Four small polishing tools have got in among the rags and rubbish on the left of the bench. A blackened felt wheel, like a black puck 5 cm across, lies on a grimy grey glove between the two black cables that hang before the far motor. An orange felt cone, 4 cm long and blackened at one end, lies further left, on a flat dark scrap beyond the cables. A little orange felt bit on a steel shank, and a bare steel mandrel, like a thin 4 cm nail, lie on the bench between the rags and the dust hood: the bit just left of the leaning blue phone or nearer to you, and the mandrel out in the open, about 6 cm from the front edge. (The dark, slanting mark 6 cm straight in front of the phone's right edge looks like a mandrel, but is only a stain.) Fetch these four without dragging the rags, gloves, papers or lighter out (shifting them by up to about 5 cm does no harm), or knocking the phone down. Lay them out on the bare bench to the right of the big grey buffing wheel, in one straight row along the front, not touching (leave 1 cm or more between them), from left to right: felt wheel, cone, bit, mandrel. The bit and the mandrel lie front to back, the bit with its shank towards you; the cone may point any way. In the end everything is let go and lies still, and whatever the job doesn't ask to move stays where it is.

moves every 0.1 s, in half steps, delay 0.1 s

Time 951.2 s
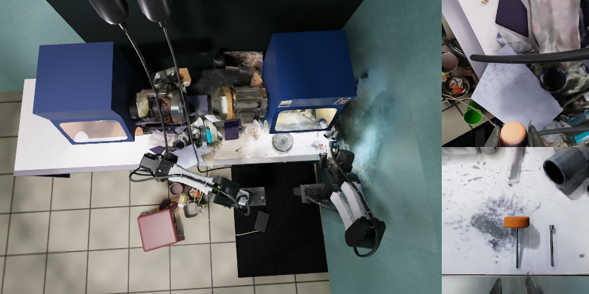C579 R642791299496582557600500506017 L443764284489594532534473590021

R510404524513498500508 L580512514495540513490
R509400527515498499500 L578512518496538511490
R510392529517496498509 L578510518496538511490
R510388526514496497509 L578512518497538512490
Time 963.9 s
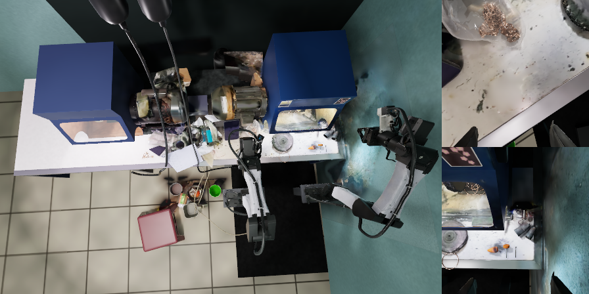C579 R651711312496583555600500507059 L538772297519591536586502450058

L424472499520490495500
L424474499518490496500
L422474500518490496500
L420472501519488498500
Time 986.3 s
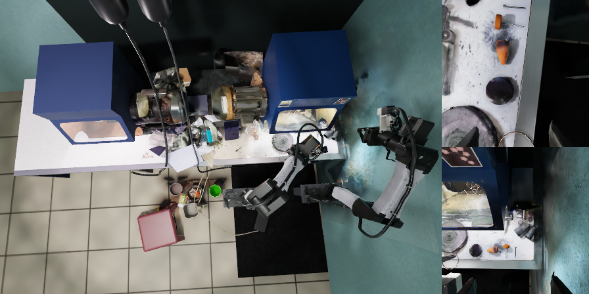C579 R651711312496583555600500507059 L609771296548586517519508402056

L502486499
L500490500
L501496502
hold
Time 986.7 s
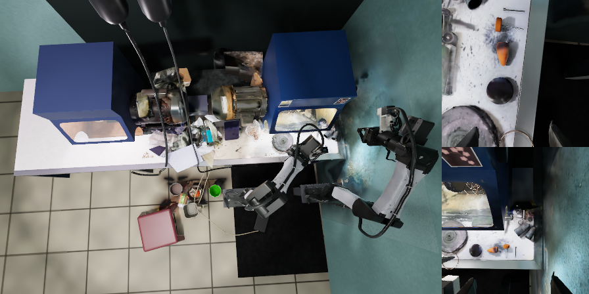C579 R651711312496583555600500507059 L608770295548586517519509402056

hold
hold
hold
hold
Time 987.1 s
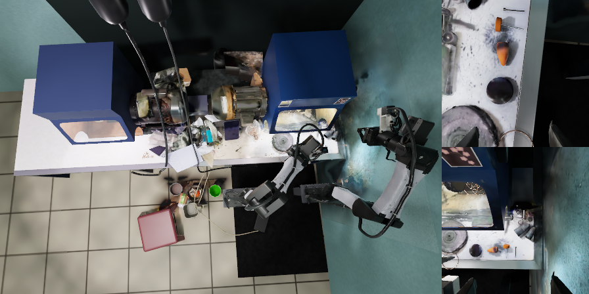C579 R651711312496583555600500507059 L608770295548586517519509402056

hold
hold
hold
hold
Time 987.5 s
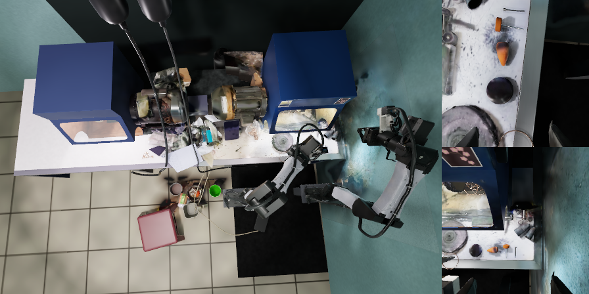C579 R651711312496583555600500507059 L608770295548586517519509402056

hold
hold
hold
hold
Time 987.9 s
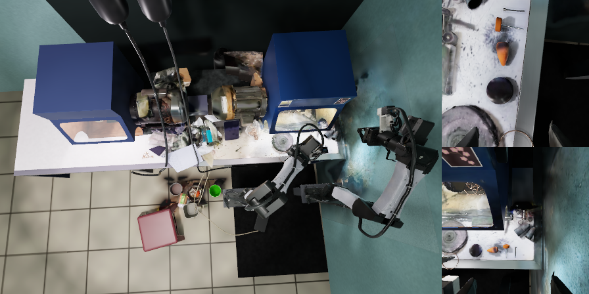C579 R651711312496583555600500507059 L608770295548586517519509402056

done
